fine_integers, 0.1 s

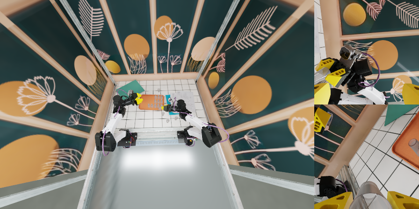R 227 -65 195, 29 94 -20, 58 -33 -75, 31. L 263 129 315, 32 -95 3, -8 0 100, 68. Camera -167 -11 946, 49 0 -87, -3 -100 -2
22668,-6524,19501,-17889,-3722,-7199,3088,26333,12923,31523,15390,1931,3126,6822

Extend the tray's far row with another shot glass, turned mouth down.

24231,-6656,22564,-15827,-2573,-7527,1834,26584,9331,28945,15225,2136,3574,6954
